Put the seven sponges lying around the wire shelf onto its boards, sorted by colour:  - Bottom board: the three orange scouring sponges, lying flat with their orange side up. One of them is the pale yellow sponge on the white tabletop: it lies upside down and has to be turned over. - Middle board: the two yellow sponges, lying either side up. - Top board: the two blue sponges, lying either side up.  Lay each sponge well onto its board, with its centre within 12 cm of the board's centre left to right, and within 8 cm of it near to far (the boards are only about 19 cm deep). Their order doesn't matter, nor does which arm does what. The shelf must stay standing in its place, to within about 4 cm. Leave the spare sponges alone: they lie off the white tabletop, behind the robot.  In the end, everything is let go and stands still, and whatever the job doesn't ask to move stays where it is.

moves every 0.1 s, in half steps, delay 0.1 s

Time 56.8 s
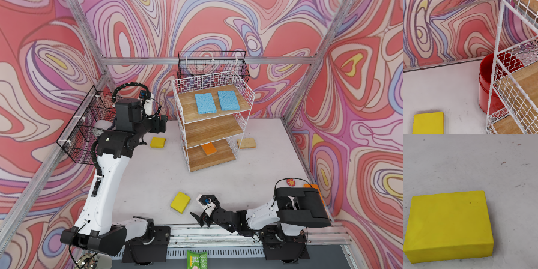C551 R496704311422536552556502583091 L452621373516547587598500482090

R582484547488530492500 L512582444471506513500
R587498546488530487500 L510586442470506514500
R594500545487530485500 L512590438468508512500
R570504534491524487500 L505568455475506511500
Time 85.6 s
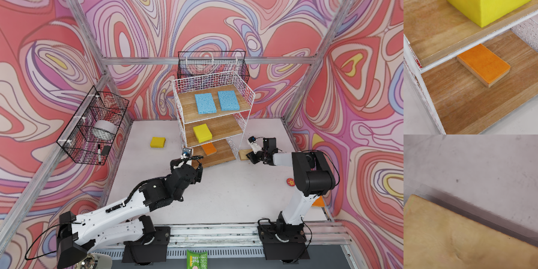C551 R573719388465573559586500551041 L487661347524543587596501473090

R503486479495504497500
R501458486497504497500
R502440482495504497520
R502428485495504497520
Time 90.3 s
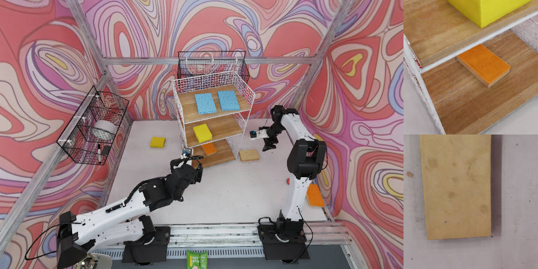C551 R585695391472596504490493599091 L487661347524543587596501473090

R501532475482496500500
R501520483487498501500
R502506490
R502498496
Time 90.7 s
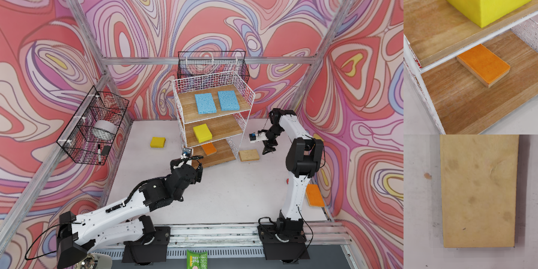C551 R585699388472596496488501599091 L487661347524543587596501473090

hold
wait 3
R492516518505498509500
R485534535509498519500
R481554530506498527500
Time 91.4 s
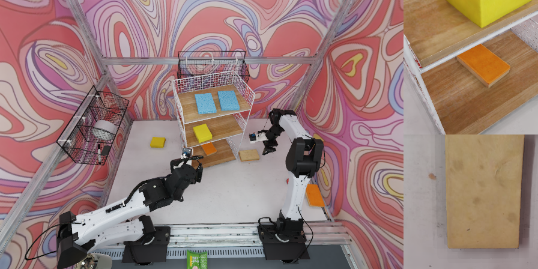C551 R585700388471596495487501599091 L487661347524543587596501473090

R483568520502500533500
R485566508500500533500
R484560503500500533500
R480550505501500531500
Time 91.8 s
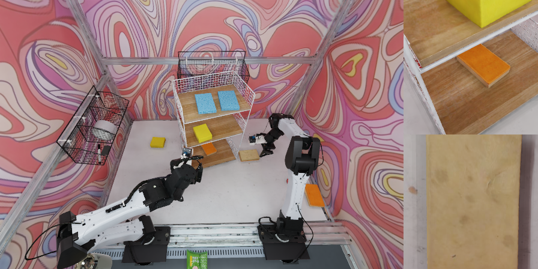C551 R584709390461592494487501599091 L487661347524543587596501473090

R479546503500500530500
R480540502500500527500
R480538502500502527500
R480534499500502524500
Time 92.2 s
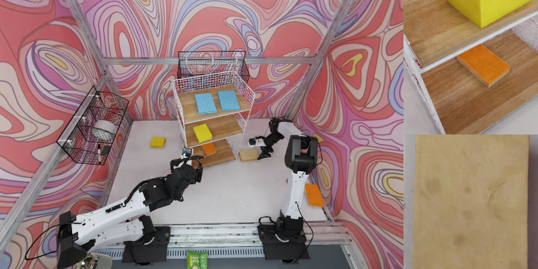C551 R582716390452587493486500599091 L487661347524543587596501473090

R480530499500502521500
R482526498499502517500
R482524498501502516500
R482522495498502513500
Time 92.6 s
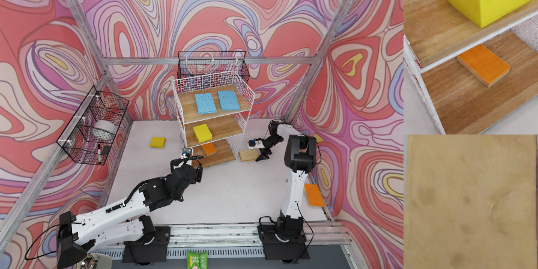C551 R580720390447584493486500599091 L487661347524543587596501473090

R482522492496502514500
R485518492497502511500
R486514494497502511500
R488512492497502508460
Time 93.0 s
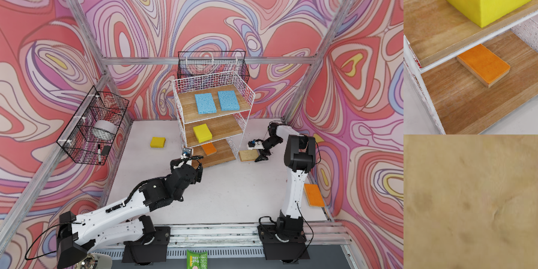C551 R579722390445583493486500599091 L487661347524543587596501473090

R489512494497502508460
R489512494497502508460
R489510494497502508460
R492510494498502507460
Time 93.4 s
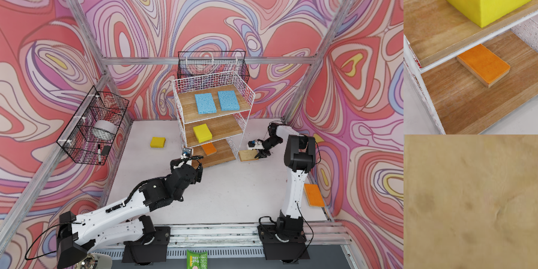C551 R579722390444582493486500599056 L487661347524543587596501473090

R495510494498502504460
R504498502501500501490
R516484509504498496490
R526462509503498495490
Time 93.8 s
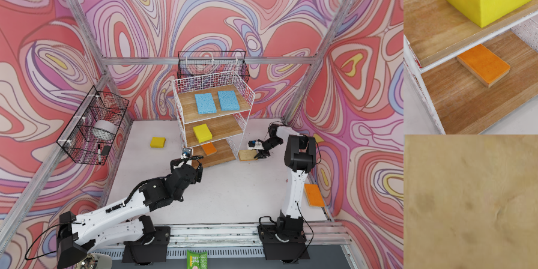C551 R578722389440580493487499599056 L487661347524543587596501473090

R534442507
R538432501499500496490
R537430491495500497490
R525448486493500495490
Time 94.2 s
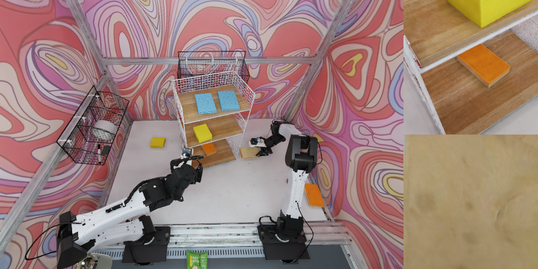C551 R581717391440580494487498599056 L487661347524543587596501473090

R516462485495498494490
R509474486496498496490
R510476491
R510476496
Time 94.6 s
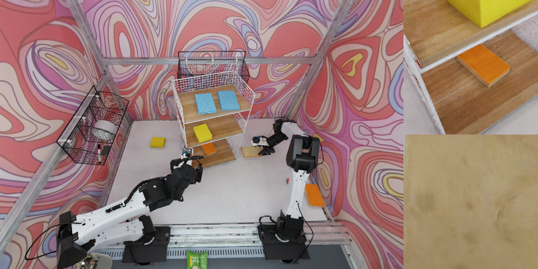C551 R582714390440579492487500599056 L487661347524543587596501473090

R510476496
R510478499
R508482500
R506484500
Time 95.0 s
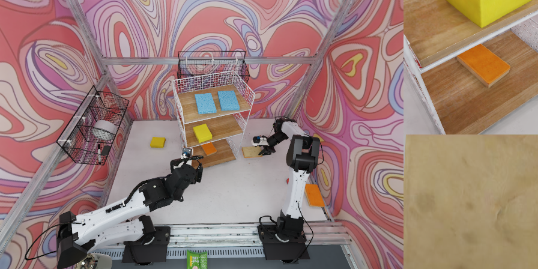C551 R583713389441580491487502599055 L487661347524543587596501473090

R504486502
R503486503
R501486504
R500490503
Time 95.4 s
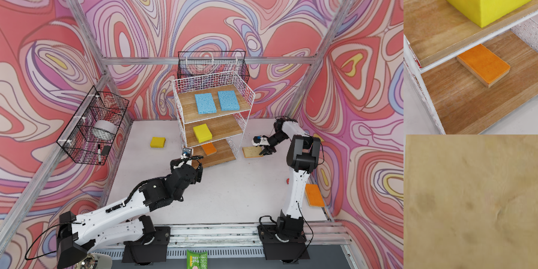C551 R583712389441580491487502599056 L487661347524543587596501473090

R500494503
hold
hold
hold
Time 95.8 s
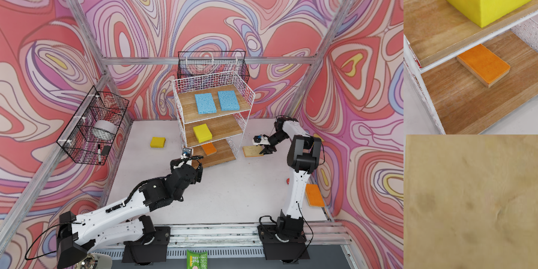C551 R583711389441581492487501599056 L487661347524543587596501473090

R508496503514502501490 L507500496492504488500
R519488507527504503490 L513500491486510478500
R525474483535508506490 L512498486478512469500
R526460469541510509490 L508494482472514463500
R513468478533508510490 L505492482479512471500
